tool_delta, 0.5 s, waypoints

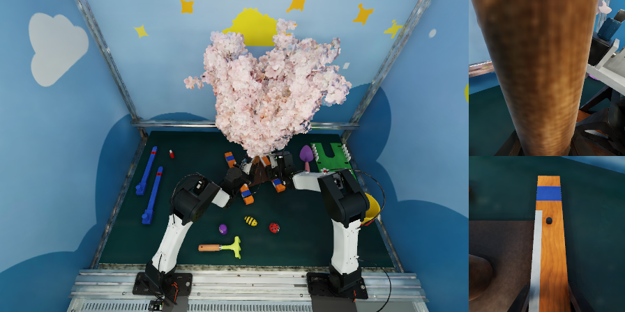R 183 841 624, -26 65 72, 93 -3 36, 36. L 98 773 605, 56 5 83, 83 3 -56, 34. Camera 870, 1 77 64, 100 -1 0

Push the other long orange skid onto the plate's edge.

R498479497502500503464 L505500500500505499466
